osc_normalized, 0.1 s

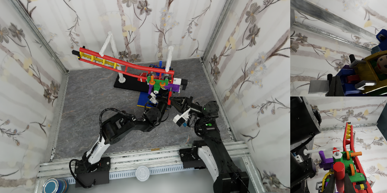R 226 -162 292, 49 87 7, 3 -10 99, 14. L 333 -180 208, 81 -53 25, 2 45 89, 0. Camera -129 -4 961, 50 -3 -86, -10 -99 -2

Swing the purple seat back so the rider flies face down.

[0.017, -0.007, -0.002, 0.000, 0.000, 0.000, 1.00, 0.000, 0.000, 0.000, 0.000, 0.000, 0.000, 1.00]
